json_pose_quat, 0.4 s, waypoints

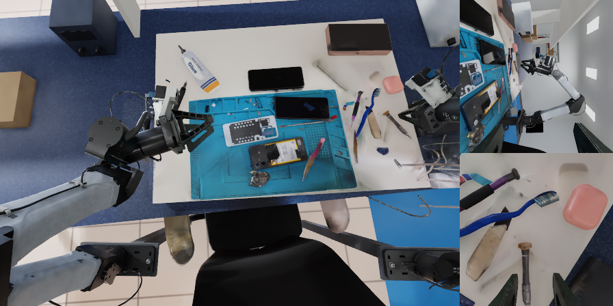R 409 -398 51, 36 18 -91, 62 -78 9, 37. L 317 152 175, 33 -94 -4, -6 -6 100, 73. Camera 160 100 608, 22 1 -98, 1 -100 -1
{"right": {"position": [0.409, -0.398, 0.051], "rotation": [0.026, -0.921, -0.329, -0.206], "gripper": 0.037}, "left": {"position": [0.317, 0.152, 0.175], "rotation": [0.679, 0.713, 0.094, 0.144], "gripper": 0.073}}

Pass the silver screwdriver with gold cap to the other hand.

{"right": {"position": [0.409, -0.391, 0.049], "rotation": [0.037, -0.916, -0.340, -0.209], "gripper": 0.036}, "left": {"position": [0.324, 0.124, 0.156], "rotation": [0.695, 0.696, 0.125, 0.130], "gripper": 0.068}}
